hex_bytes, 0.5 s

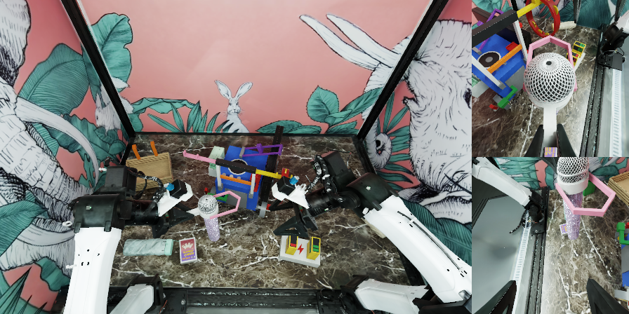R 108 587 271, -84 53 -15, -3 23 97, 71. L -122 588 287, 77 57 27, 34 -2 -94, 12. Camera 888, 0 77 63, 100 -1 0

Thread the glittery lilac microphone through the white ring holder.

4FE8E9646681632A0B3E98D44B76419C184B650FFF
